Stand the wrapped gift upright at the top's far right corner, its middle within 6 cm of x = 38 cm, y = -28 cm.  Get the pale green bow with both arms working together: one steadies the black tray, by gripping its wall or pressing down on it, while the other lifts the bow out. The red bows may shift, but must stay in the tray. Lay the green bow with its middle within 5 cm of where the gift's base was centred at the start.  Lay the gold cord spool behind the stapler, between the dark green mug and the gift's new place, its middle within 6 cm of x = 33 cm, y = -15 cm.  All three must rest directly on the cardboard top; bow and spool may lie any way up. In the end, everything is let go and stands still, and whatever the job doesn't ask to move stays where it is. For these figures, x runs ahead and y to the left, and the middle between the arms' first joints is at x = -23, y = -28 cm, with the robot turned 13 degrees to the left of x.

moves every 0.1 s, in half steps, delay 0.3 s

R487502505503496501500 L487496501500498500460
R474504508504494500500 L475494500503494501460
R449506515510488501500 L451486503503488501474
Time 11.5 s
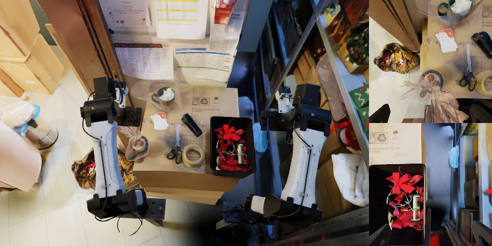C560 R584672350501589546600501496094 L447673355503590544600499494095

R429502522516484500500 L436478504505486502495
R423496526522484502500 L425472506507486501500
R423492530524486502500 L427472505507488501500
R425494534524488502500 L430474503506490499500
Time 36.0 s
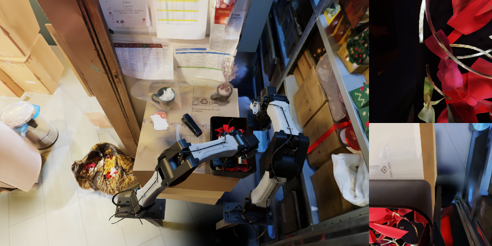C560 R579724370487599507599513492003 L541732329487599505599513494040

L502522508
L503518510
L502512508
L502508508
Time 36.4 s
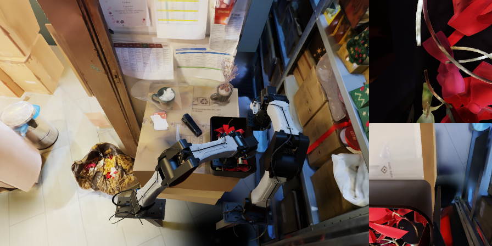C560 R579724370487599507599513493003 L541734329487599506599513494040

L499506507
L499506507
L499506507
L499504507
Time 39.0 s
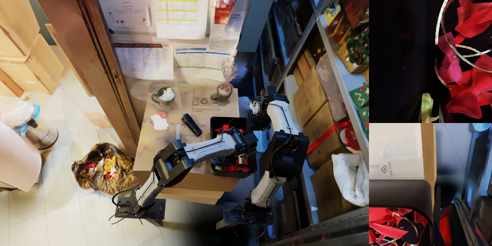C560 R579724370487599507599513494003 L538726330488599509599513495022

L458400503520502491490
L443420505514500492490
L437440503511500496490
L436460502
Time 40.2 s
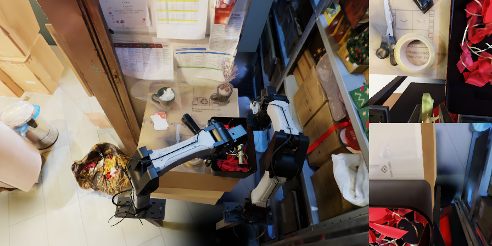C560 R579724370487599507599513494003 L524704331492597523599509495022

L476480502
L480480502
L487482501
L489484501
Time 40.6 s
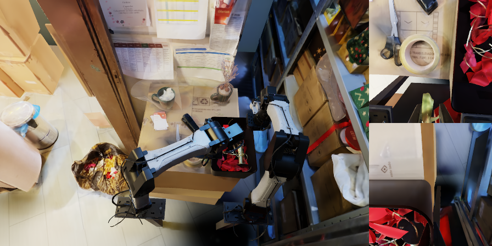C560 R579724370487599507599513494003 L521703331493597524600509495022

L489484501
L489484501
L489484501
L491486500
L495492498
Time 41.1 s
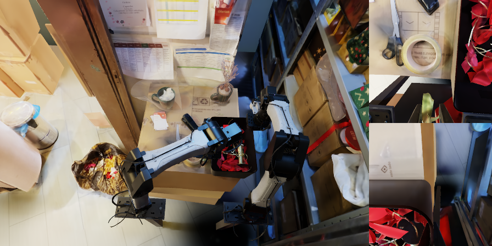C560 R579724370487599507599513494003 L520702332493597524599509495022

L497498499
hold
hold
hold
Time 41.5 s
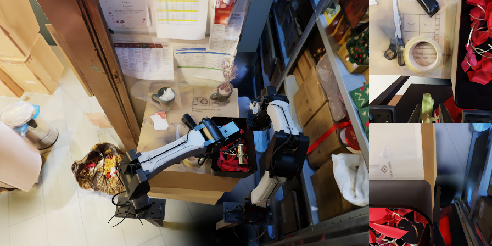C560 R579724370487599507599513494003 L519700332494597525600507495022

R500500500500500500539 L489504504
R500500500500500500539 L475508509497500499490
R496500500502500503525 L453512518
R489500501502502508500 L442512524496500498490
R488488500502502508500 L438512524497502495490
R489476497500502509500 L440514525496504493490
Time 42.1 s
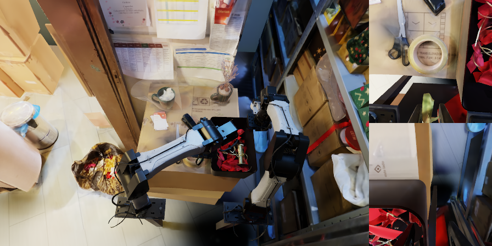C560 R581724369491599507599509495040 L515702332492597524599510495022

R493450495501502506500 L442518524494506494490
R496428493501502506500 L445518524494508494490
R488426475504502500500 L446520526494508494490
R480432456508502493500 L446520526496510493490
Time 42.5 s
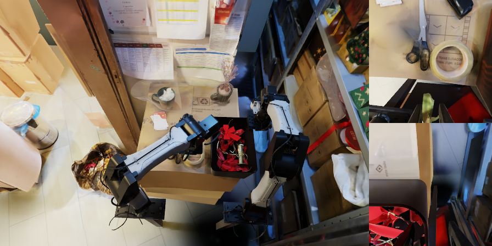C560 R581723370491599507599510495041 L501704336489597522599511498022

R465458435511502482500 L447520528496510493490
R454486427513502474500 L447518528496510493490
R451512429514504469500 L448520530496510493490
R458518443522508467500 L446522531498510492490
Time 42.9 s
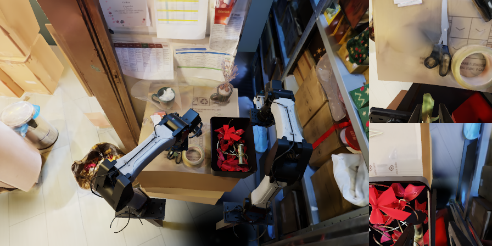C560 R580711368494599513600507496041 L487707340487598518599513499022

R473530456525512467500 L446524531498510492490
R480540465527514471500 L447526532498510492490
R491556475521514476500 L451530535498510492490
R497566483520514482500 L454536536498512492490
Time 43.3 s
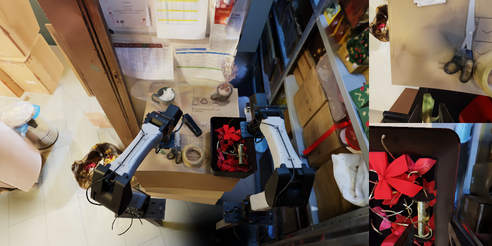C560 R570711354507598520600492501041 L474711344486598514599514499022

R503546498516512488500 L456546536498512492490
R505522509515510494500 L458554535496510493490
R504500519512510498500 L463564537497510495490
R502500515509508500500 L468566537497510495490
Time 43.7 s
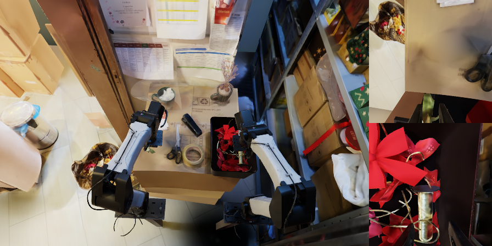C560 R568720346519595526598480499041 L462716347486598511599514499022

R499502507506506499500 L485548534502508495490
R500502504504504500500 L491542533503508494490
R499504503 L494538531503506494490
R500506500 L492542526502504495490
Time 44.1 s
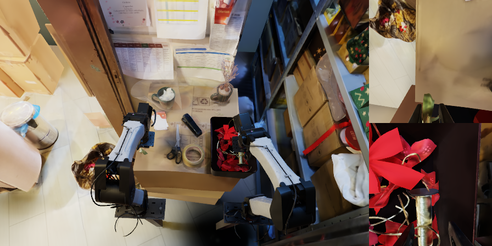C560 R568721347522593529598479496041 L453725349485599506599515497022

R501506497 L495538524501502493490
R501504497 L503534521503504494490
L506530519503502494490
L510528517503502494490
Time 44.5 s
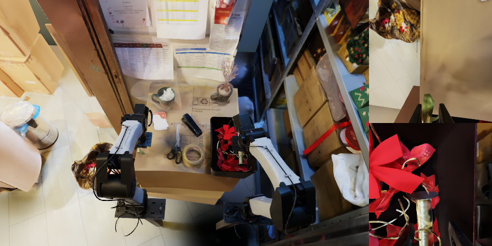C560 R568721348522592531597479494041 L450730351485599506599515495022

L509528516503502494490
L509528516503500494490
L509528516503500494490
L509524516502500492490
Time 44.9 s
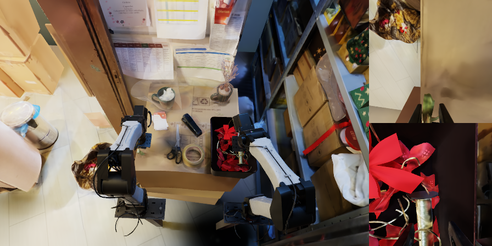C560 R568721348522593531597479494041 L449733351485599506599515494022

L509518516502500492490
L510512513502500492490
L511510512503500494490
L512510509502500495490
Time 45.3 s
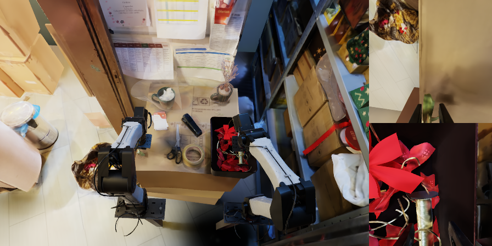C560 R568721348522593531597479494041 L449736352485599506599515494022

L512510509501500493490
L511510507501500493490
L508506507
L506502506
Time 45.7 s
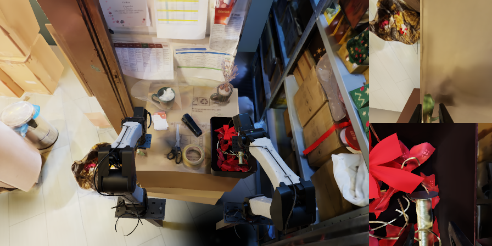C560 R568721348522593531597479494041 L449737352485599507599515495022

hold
hold
hold
hold
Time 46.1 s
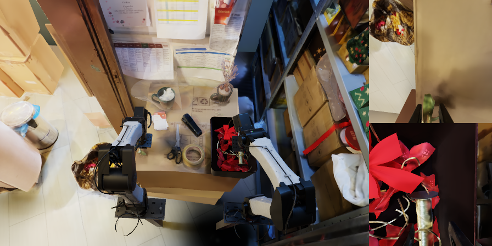C560 R568721348522593531597479494041 L450738353488599507599512494021

R501512502 L500498500501500502526
R503522505499498498500 L500498500501500502526
R504542511501496497500 L499492498500500500521
R507556521 L499486498
R506562522 L499468498503500498500
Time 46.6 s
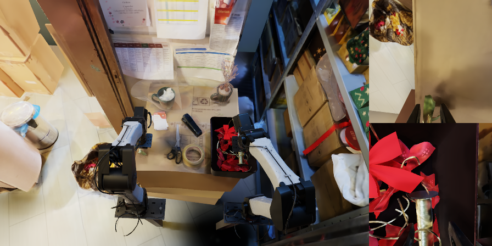C560 R568722348522593530597478494041 L450738353488599507599512494035

R504556523 L500450500505500497500
R502548524507498501500 L498424501508500493500
R501546522509500500500 L498406501509500492500
R501530522507500501500 L497406495509502492500
